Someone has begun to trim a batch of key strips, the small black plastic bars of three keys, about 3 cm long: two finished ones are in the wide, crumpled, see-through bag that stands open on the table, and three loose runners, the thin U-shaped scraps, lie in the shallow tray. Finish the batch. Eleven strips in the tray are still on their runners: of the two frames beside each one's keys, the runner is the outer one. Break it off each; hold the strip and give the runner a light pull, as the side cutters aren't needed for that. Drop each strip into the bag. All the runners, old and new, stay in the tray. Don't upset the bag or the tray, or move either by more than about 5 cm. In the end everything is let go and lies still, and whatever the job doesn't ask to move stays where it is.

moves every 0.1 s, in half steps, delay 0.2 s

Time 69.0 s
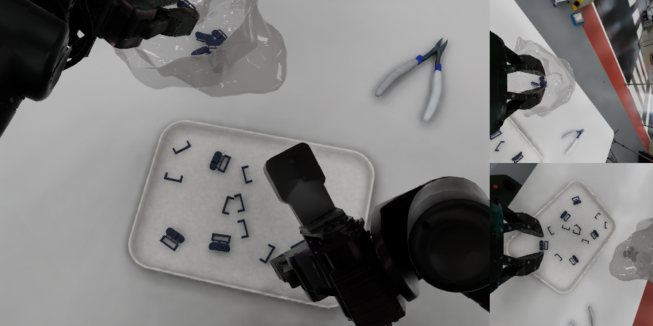C567 R502708308482593533588500547037e581642250 L466685385542574552574506433027e414625274

R504524499 L502498499500500500510
R505526496500502500500 L506488490499508498508
R506524498 L509480481499516498500
R504518499 L510472470500520500500
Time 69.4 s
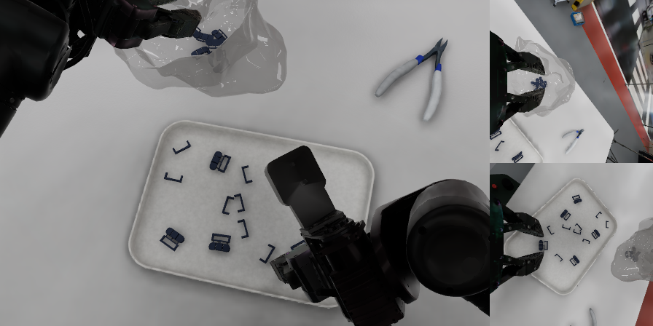C567 R502711308482593533588500547037e581642249 L466684385543574552573506432035e413625274

R504514499 L514472461500522500500
R502508499500500500479 L516476452499524498500
R502504499500500500479 L514480446499526498500
R502504499499500498485 L514488440498526499500
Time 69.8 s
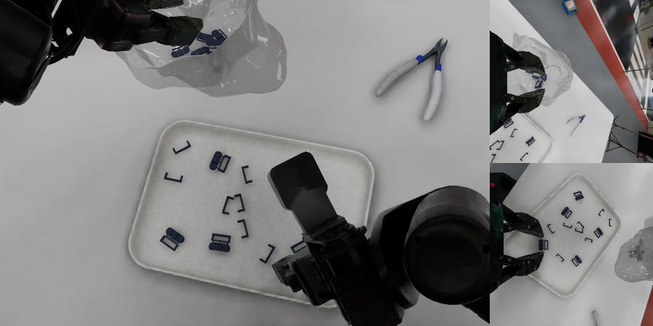C567 R503714308482593533589500546037e581642248 L468680379549574546564505423036e409623273

R503504497498500499490 L514494438498526499500
R503490497498500499490 L511502437499528498500
R503476497500500500490 L507510436499526498500
R494472510505490503490 L503520437498526501500
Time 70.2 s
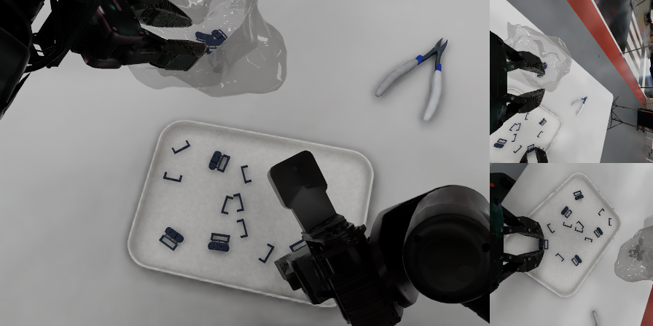C567 R503714307482593533589501546027e581642248 L472676366559574533546504411036e401621269

R490476515505480505490 L503524437498526499500
R485480521506474507490 L500528440498526499500
R480484524508470506490 L498532440498526501500
R480488526510468506490 L496532443498526501500
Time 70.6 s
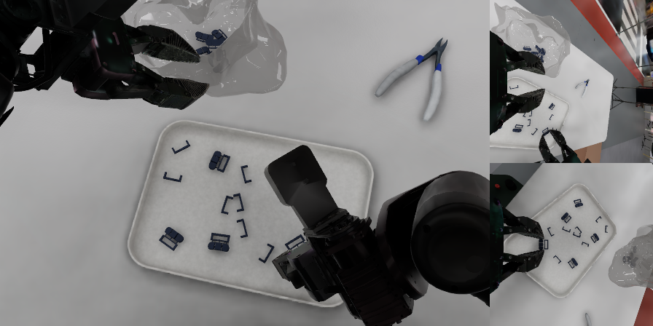C567 R501710308478592532585502552027e582641250 L473678355565573523530503405036e395621265

R478488527508468506490 L495536443498526499500
R480490524508468506490 L493540446498524499500
R480492526510468506490 L495544445498524499500
R482494524508468506490 L500544448498524499500
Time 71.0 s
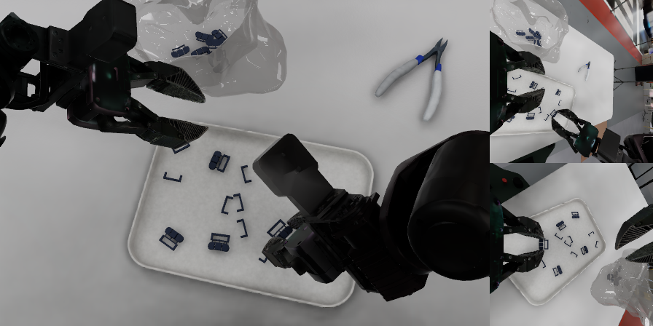C567 R496708312465589530571504570027e585635256 L473684344569572509510502401036e392621262

R480494524508468506490 L501546452496524501500
R495498518505482503490 L502528470498514501500
R494500514505486503490 L508524477498512499500
R488500516505480505490 L509526475499516498500
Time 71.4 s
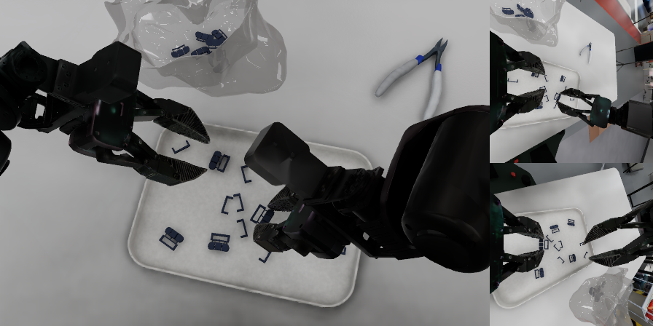C567 R490706317452584525551503586027e587628262 L473692333569572495491501400036e393624260

R490498515505480503490 L511530474498516499500
R499500511502490499490 L504518486498508501500
R498500509502492501490 L506514492498506501500
R492498508503490503490 L510512491500508500500
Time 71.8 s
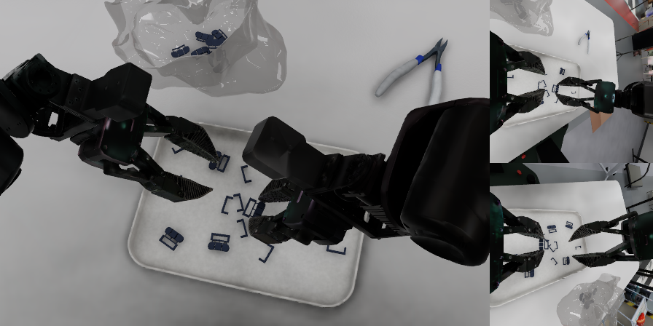C567 R488706320447582521540502592027e587625265 L475697328569571487481500402036e396626261

R496500509502492501490 L512514490500508500500
R496500509502492501490 L508512492499508498500
R494498508502492501490 L506512492499506498500
R496498507502492501490 L507512494498506501500
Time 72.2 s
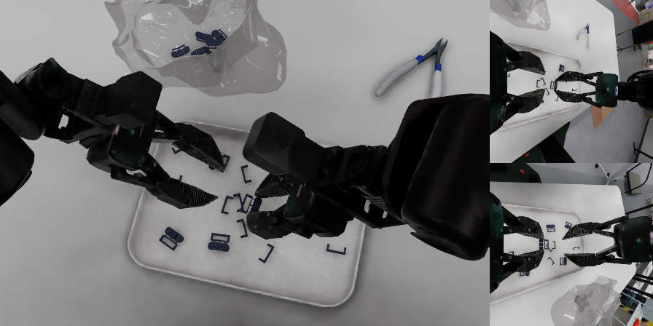C567 R487705321444581519534502594027e587624266 L477700326568571484476501403036e398627263

R496498507502492501490 L508512492498506501500
R498500507 L507506496
L501504498
hold
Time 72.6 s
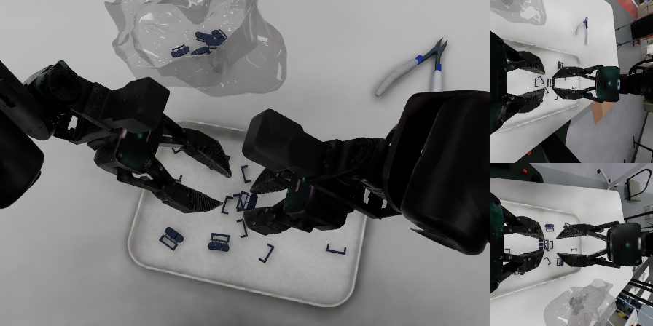C567 R486705322442580517529501596027e587623267 L478702325568571481472500404036e400628264

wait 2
L509508495
L516516491
L520518490
L516516491
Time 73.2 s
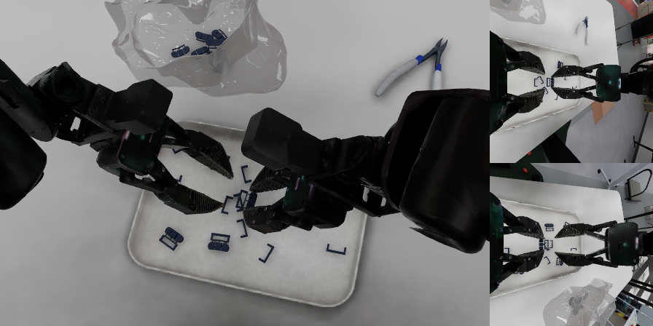C567 R485705323442580517529501596027e587623268 L479703325568571480472500404036e401628264

L513510494
L509506495
L506502498500502500477
L504502499500502500477
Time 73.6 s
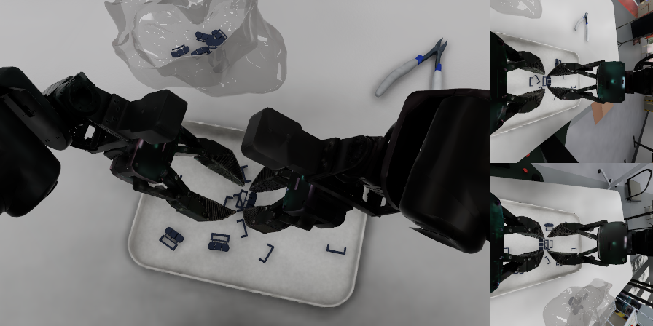C567 R485705323442580517529501596027e586623268 L482705323568571480472500404036e402629264

L502500499500500500482
L502500499500500500490
L496498501500500500490
L492498502500500500490
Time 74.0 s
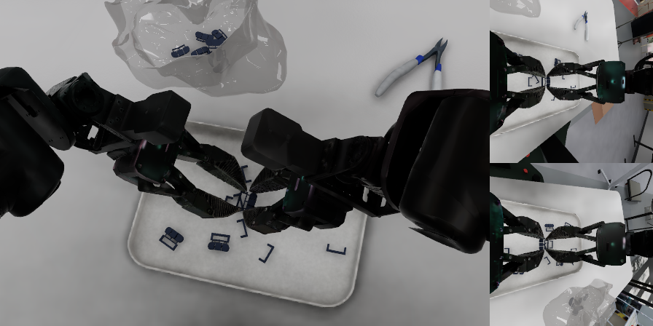C567 R485705322442580517529501596027e586623268 L483705323568571480471500404024e403630264

L485496504
L477494506
R501492504502504501490 L465498510
R503484510503508503490 L458504512
R495476505502508506490 L458520514
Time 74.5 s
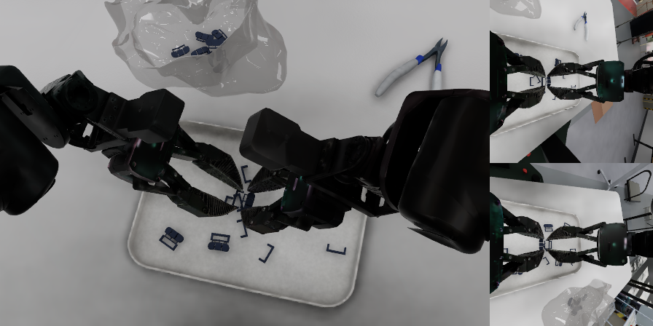C567 R485705323442580518529500596027e587623267 L480705324568570479471500404024e403629264

R495478504503510503490 L460534513
R492476508503510503490 L474538509
R489474513502510506490 L487532506
R488470524504512507490 L496516501500500500514
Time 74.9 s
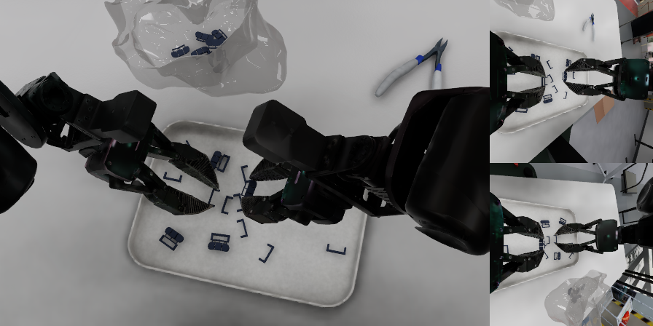C567 R485701326442578524536498593027e588623266 L473710326568571480471500404024e404629265

R486470525504512507490 L498502501500500500514
R484470525504512507490 L500494500498488501511
R485470527504512507490 L500490500499478502505
R485472527504512507490 L499486496499472502500
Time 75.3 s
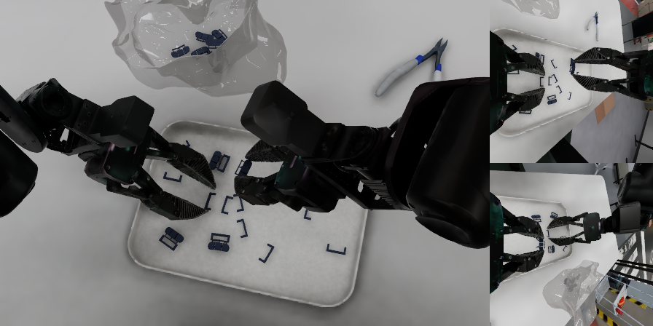C567 R484695331442575532545497589027e587624266 L472712326568571481473500404034e405630264

R486474531504512507490 L504482493499466502500
R486476531504512507490 L505482488499466502500
R484476533504512507490 L505482482497468503500
R482476532502512508490 L506484484497466503500
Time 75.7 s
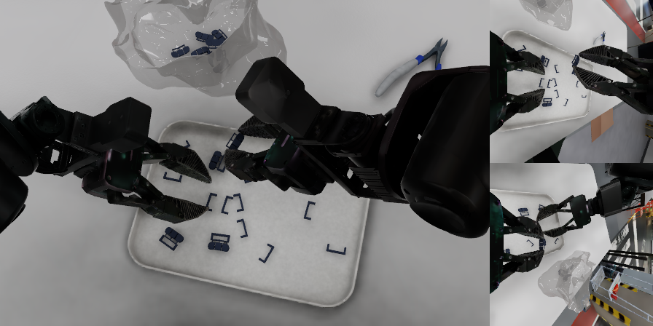C567 R482689338442571541553495585027e585626266 L472710326569573496496498400036e395629257

R484476533502514508490 L506486484499466502500
R485478535504514507490e474518497 L507488479499466502500
R484480533504512507490e474520497 L505490480497466503500e486510456
R484482532504512507490 L505490480497466503500e493514458
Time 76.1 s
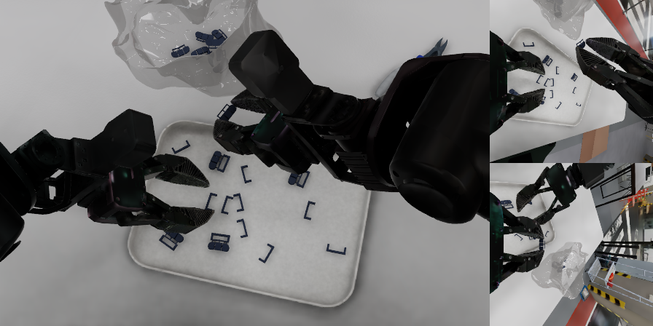C567 R480685345443567547561495579027e582627267 L472708325566574511519497402036e388628249

R487480535504514507490 L507490481498464501500
R483482536504512507490 L507492479498466501500
R484486538504512507490 L505494480497466503500
R484486540504514505490 L507492479497466503500
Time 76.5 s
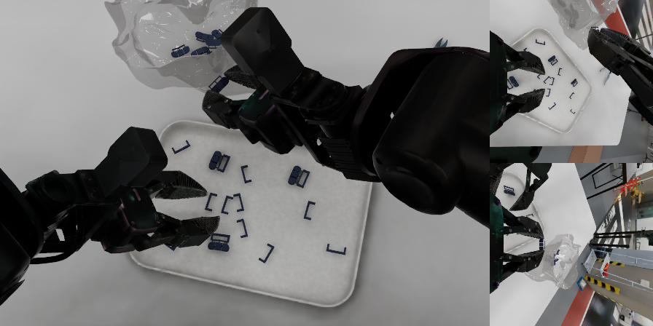C567 R477680354446562556569495572027e577630267 L473706321558576528547497412036e387631241

R484486538504514507490 L509492481498466501500
R482488538504512507490 L507494481499464502500
R486498539504512507490 L507496479497464503500
R484498540504512507490 L509496481496466501500
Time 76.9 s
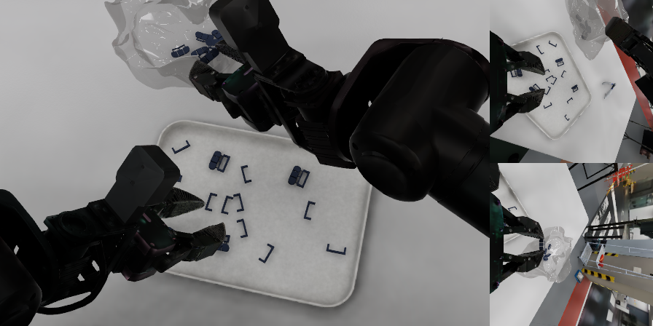C567 R474677363449558564576496565027e570631268 L473706318547578541569497427036e390637234

R486500539504514505490 L505498482496464501500
R486502539504514505490 L505498482496464501500
R484506538504512507490 L507500479498464501500
R489512534504512507490 L505504482498468501500
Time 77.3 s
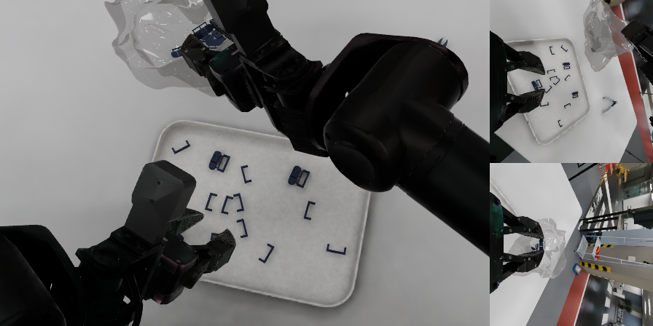C567 R472676371454554571582497557027e564632269 L474705314532580550585498448036e401647225

R493514527502510506490e477494508 L505508482496474501500
R493514521501508504490e484490511 L503506489496478501500
R496506514 L504504493498488499500
R491506507501502502490 L501506496498490501500e503500495
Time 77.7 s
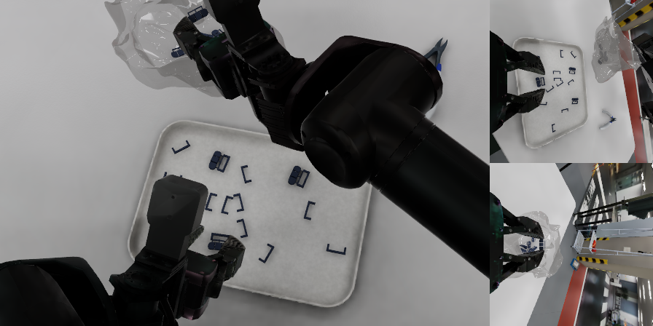C567 R471678379458550576587499549027e558633270 L475706312519581555595499468036e414653217

R494506510 L496506499501488502500e503500497
R493506510501504502490 L499508496498490501500
R495506512502504501490 L501508496498488501500
R493504510501504504490e490490509 L499508496498488501500
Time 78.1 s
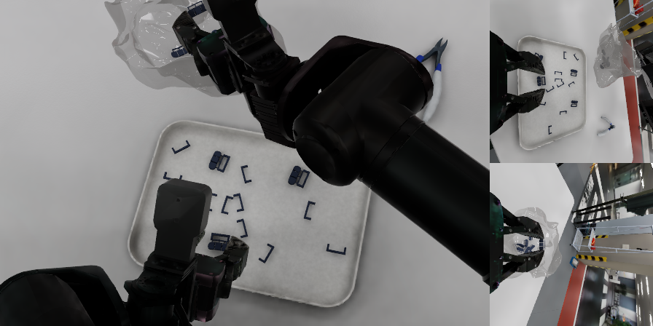C567 R470679381459549577588499547027e556632271 L475707311514581556597499476036e417655215

R494508510e494488510 L499508496498488501500
R498504507 L499504498501494502500e498500501
R496502499 Le489498505
R495500497
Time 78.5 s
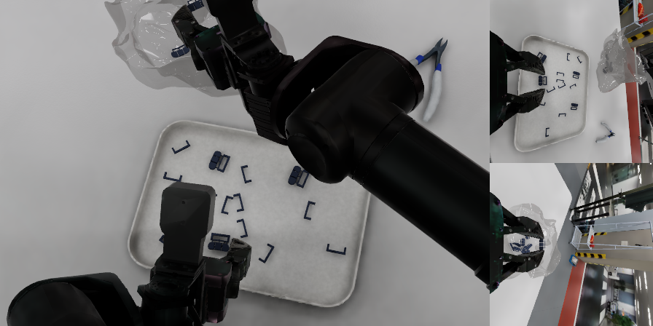C567 R470680384461547579590500544027e554630272 L475708311509582557599500484036e421656213

R495500497
R495500497
R495500497
R495500497
R496500499
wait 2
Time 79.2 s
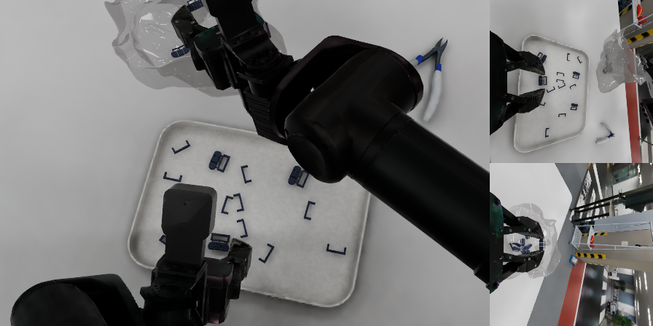C567 R469680384461547579589500545027e553630272 L475708311509582557599500484036e420655213

hold
hold
R500498500502502499514 L498512499
R500496500502502499511 L495524497
R498490486499488498508 L496528495498502501500
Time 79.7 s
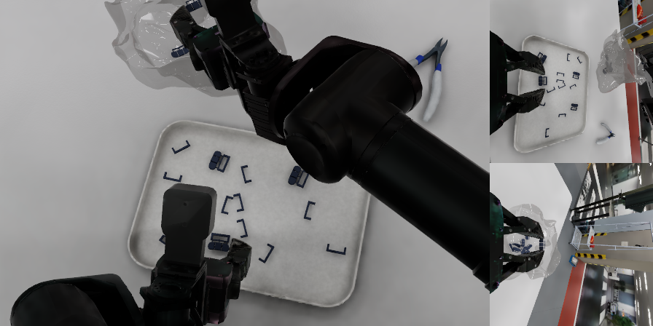C567 R469680384461547579590500544028e554630272 L475709311509582557599500484036e420655213

R501484475499478496500 L500524494
R514480463500472494500 L501516498
R515482448498466492500e577472508 L502512499e485496504
R519488443500464492500e576470506 L502508499499502498480e485496506
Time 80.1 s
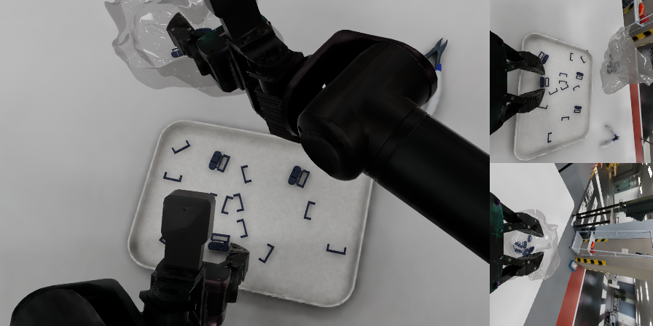C567 R469679381455548575586500552037e557629273 L474713310509582556599501484036e418655213

R522490444502464491500 L500504500500502500480
R523502442499464490500 L501502498500502500484
R526504443499464490500 L503504497500500500490
R529510446499464490500 L503490497500500500490
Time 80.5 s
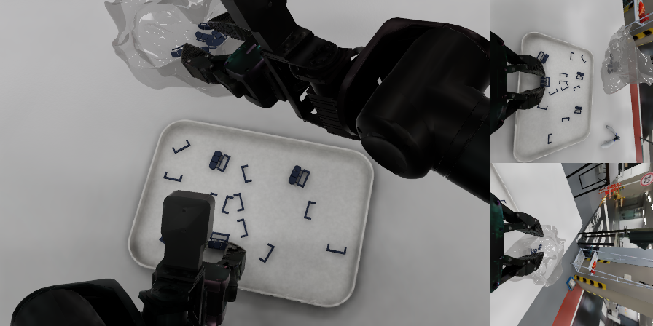C567 R471676369439552560569497572037e572624273 L474714311510582557599500483027e416654214

R529514446500466492500 L501476496498500501490
R527518449500466492500 L502474501503512497490
R527522449500464492500 L503478510507522494490
R530524452500466492500 L498484509509528495490
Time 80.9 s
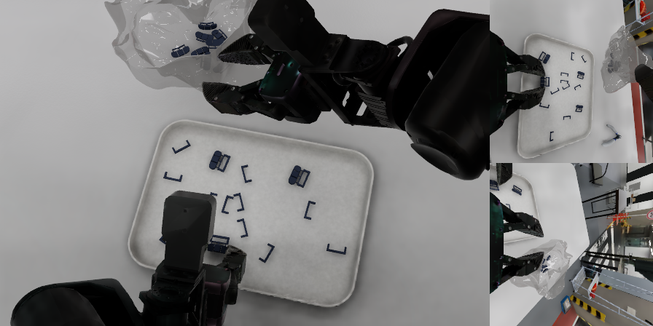C567 R476678355427557538543495590037e583619273 L475712309511582556598500481027e415654214

R533530455497466490500 L505482509511534495490
R533532455497466490500 L505486509511536495490
R532530458500466492500e505502496 L508486512511536495490
R531532456500466492500e499506496 L507488510511536495490
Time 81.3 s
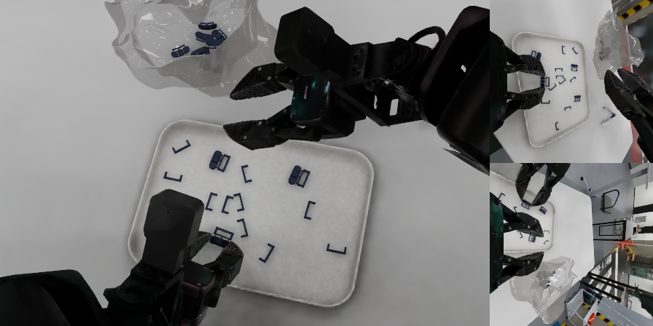C567 R481683343423561516517495598037e587616272 L476709311528578556591497460027e403648218

R529532456498466492500 L507490510509536495490
R524534454498466492500 L505494511509534495490
R521536457498466492500 L506492513511534495490
R510524476499480496500 L502498506506520498490
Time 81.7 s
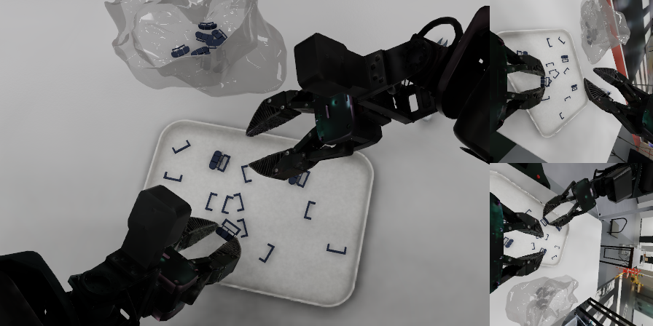C567 R487689332425566495489496599037e586616272 L478707313546573551577496437027e391640224

R503522482501484496500 L502498506504518499490
R503526472501478496500 L510494506505524496490
R501528473499480496500 L501496510508520498490
R503518487499490496500 L502498506504512499490
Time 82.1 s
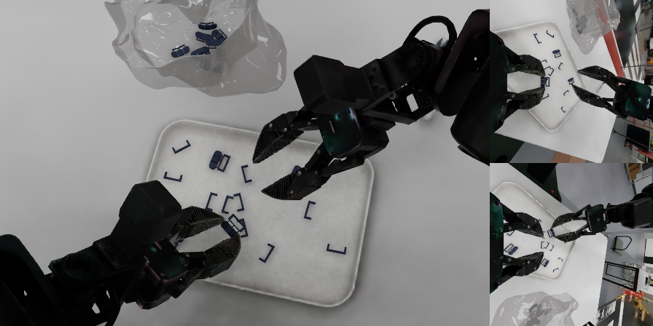C567 R489694327429568483474497596037e583617274 L479706314555569546566497425027e387636227

R497516490499490498500 L502500501502510499490
R493514490499488498500 L505496503503512497490
R492516492499490498500 L503498503503512497490
R494514493499492498500 L501498504504510499490
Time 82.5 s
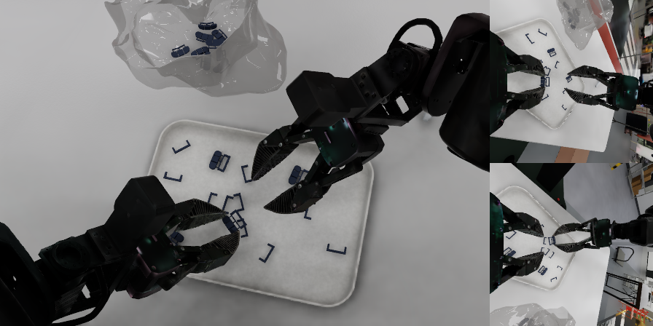C567 R489698322433569473462499592037e578618275 L480705315562567541557498418027e385633230

R494514493499492498500 L501498504504508499490
R493514491501492498500 L503498503504508499490
R493514491501492498500 L503498503502508499490
R496510493499494498500 L502498501502506499490
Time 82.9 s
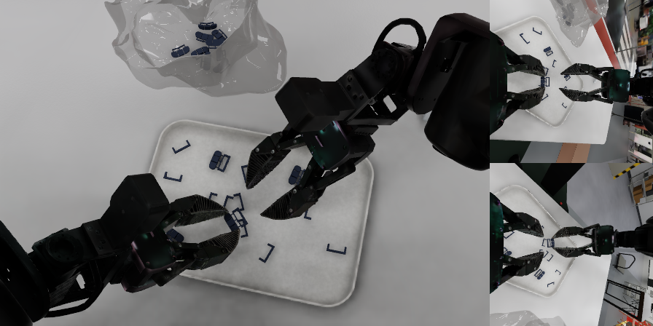C567 R487701320436570469455499590037e573619277 L480705316566565538551499414027e385632231

R498506499
hold
hold
hold
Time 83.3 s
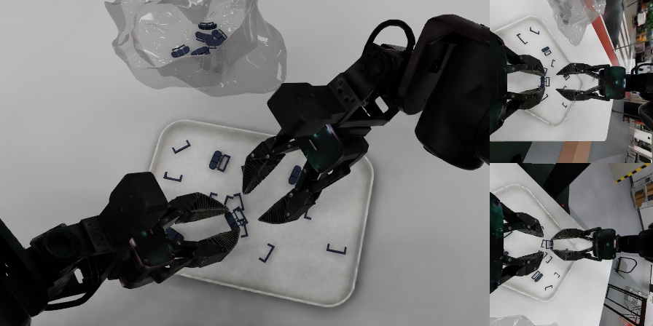C567 R487702320438571466453500588037e571620277 L480705316567565537548500412027e385632231

hold
R492506494
R485512492
R482512488
R483510490
R488506493
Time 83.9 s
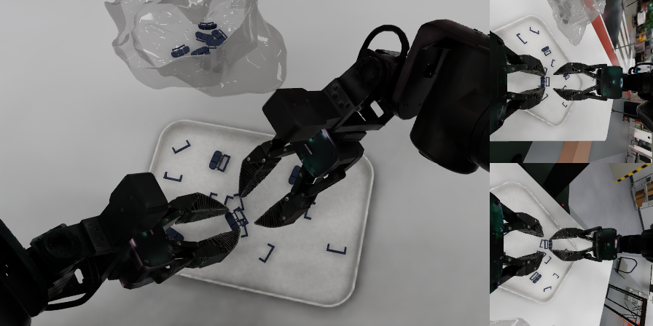C567 R485703318438571466452500588037e570620277 L480705316567565537548500412027e385632231

R490504494
R495502497500500500476
R498502499500500500476
R498502501500500500482
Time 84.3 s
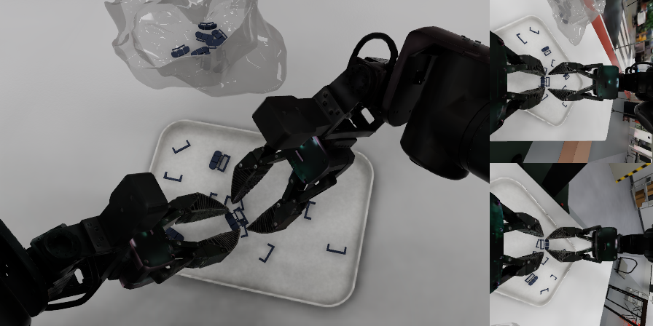C567 R483704317438571466452500588034e569621277 L480705316567565537548500412027e385632231

R498502501500500500491
R504500501500500500491
R509498504500500500491
R515496508
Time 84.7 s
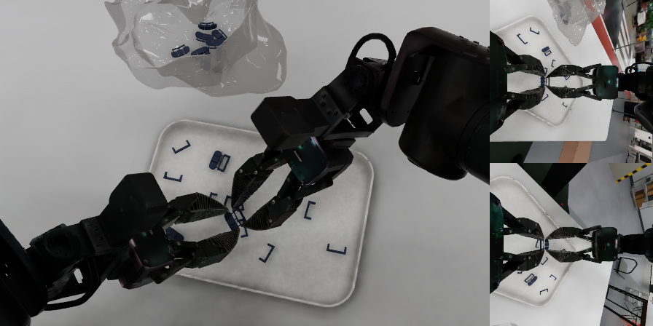C567 R482705317438571466452500588024e568621277 L480705316567565537548500412027e385632231

R520494513
R520498513 L495480512498490501490
R520500513 L492460523496482501490
R517502508 L495444543501480502490
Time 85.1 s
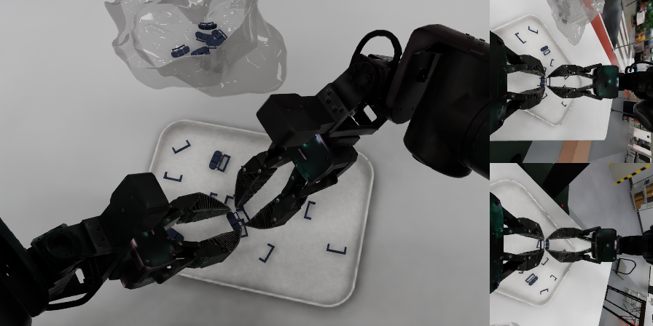C567 R484704318438570466451500587024e569621277 L480704316567565537549500413027e385632232

R510500507 L492448554501478502490
R510502507 L493448558500478500490
R510504506 L491452563498478501490
R507504504 L492454567499478502490
